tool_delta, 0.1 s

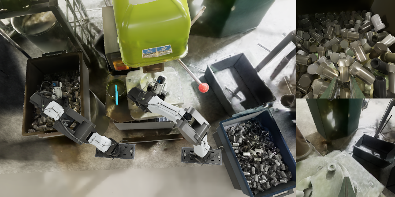R 53 1025 426, 53 39 76, 83 -4 -56, 0. L -501 1110 388, -5 80 59, 100 2 6, 22. Camera 1183, -3 95 32, 100 3 0

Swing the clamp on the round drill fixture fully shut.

R499493501500501503500 L497504508500499499499
